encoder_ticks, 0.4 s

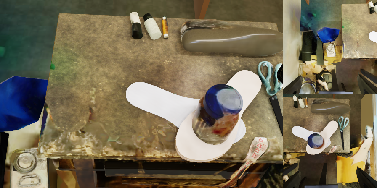R joints -12 77 99 -84 -6 -12, 279 -271 324, 50 1 -87, 3 -100 0, 92. L joints 12 76 98 -83 6 11, 273 273 320, 49 1 -87, -1 -100 -1, 92. Camera -1 4 723, 51 -5 -86, 0 -100 6
1908,2924,3180,1097,1977,1912,92,2181,2914,3159,1099,2112,2177,92

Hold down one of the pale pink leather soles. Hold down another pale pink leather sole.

1922,2948,3150,1135,1996,1962,92,2071,2930,3129,1126,2048,2021,92
